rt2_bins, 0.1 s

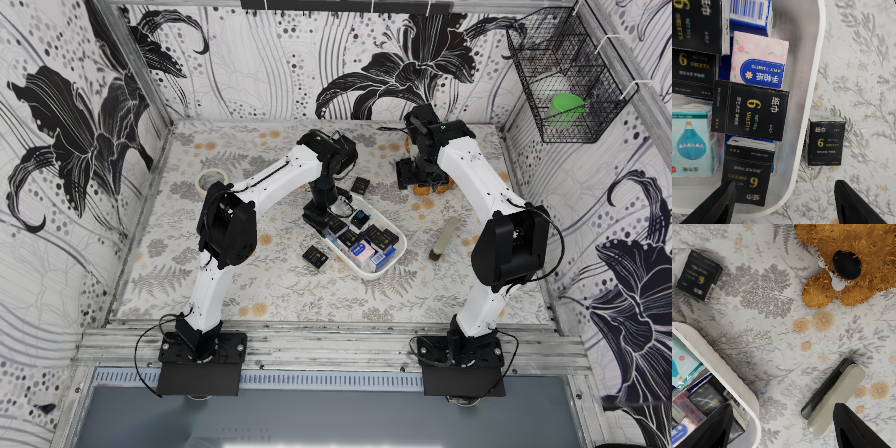R 373 -209 184, 29 -4 -96, 9 -99 7, 69. L 281 4 125, -19 -16 -97, -79 61 6, 68. Camera -191 -4 940, 50 0 -86, 1 -100 1

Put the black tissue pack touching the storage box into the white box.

0 140 143 119 131 128 114 62 134 149 130 129 119 157 64
